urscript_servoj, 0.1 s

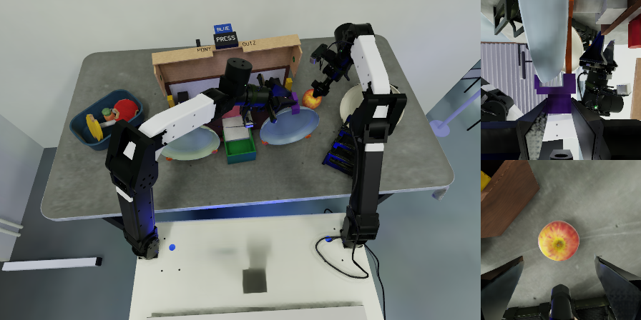R joints -1 136 139 -81 -12 -48, 503 -283 111, 17 19 -97, 74 -67 0, 84. L joints -40 110 88 -1 39 -164, 348 -133 240, 13 -94 -31, 99 14 0, 28. Camera -150 31 819, 47 -1 -88, -5 -100 -1
servoj([-0.0177, 2.3733, 2.4196, -1.4132, -0.2037, -0.8455]) # right
rq_move(10) # right
servoj([-0.7006, 1.9146, 1.5393, -0.0221, 0.6852, -2.8670]) # left
rq_move(175) # left

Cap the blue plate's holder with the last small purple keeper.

servoj([-0.0126, 2.3495, 2.3782, -1.3843, -0.1935, -0.7788]) # right
rq_move(6) # right
servoj([-0.7006, 1.9163, 1.5415, -0.0245, 0.6860, -2.8670]) # left
rq_move(115) # left
